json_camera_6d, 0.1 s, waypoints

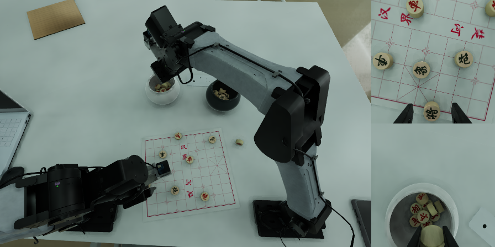R -76 -180 552, -34 -5 94, 77 -59 25, 25. L -107 174 468, 39 24 89, 35 85 -38, 45. Camera 561, -1 -40 -92
{"right": {"position": [-0.076, -0.180, 0.552], "rotation": [-0.540, -0.808, -0.238, 0.770, -0.588, 0.247], "gripper": 0.025}, "left": {"position": [-0.107, 0.174, 0.468], "rotation": [0.854, -0.460, -0.245, 0.350, 0.854, -0.384], "gripper": 0.045}}

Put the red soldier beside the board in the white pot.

{"right": {"position": [-0.090, -0.183, 0.555], "rotation": [-0.550, -0.796, -0.253, 0.752, -0.604, 0.265], "gripper": 0.014}, "left": {"position": [-0.114, 0.181, 0.480], "rotation": [0.863, -0.459, -0.212, 0.362, 0.854, -0.374], "gripper": 0.046}}
